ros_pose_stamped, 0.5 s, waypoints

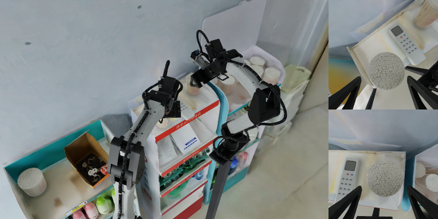R 265 -361 226, 58 1 -82, 2 -100 -1, 94. L 233 -96 228, 45 -35 -82, -63 -77 -2, 94. Camera -357 443 1097, 50 -47 -73, -69 -73 0
right_pose: {position: {x: 0.2652, y: -0.3612, z: 0.2264}, orientation: {x: -0.953, y: -0.006, z: -0.304, w: 0.005}}
right_gripper: {position: 0.0940}
left_pose: {position: {x: 0.2326, y: -0.0958, z: 0.2275}, orientation: {x: 0.897, y: -0.324, z: 0.286, w: 0.094}}
left_gripper: {position: 0.0940}

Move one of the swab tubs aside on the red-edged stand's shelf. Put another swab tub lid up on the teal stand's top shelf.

right_pose: {position: {x: 0.2934, y: -0.3619, z: 0.1973}, orientation: {x: -0.952, y: 0.000, z: -0.305, w: 0.002}}
left_pose: {position: {x: 0.2484, y: -0.1151, z: 0.1991}, orientation: {x: 0.894, y: -0.328, z: 0.286, w: 0.106}}
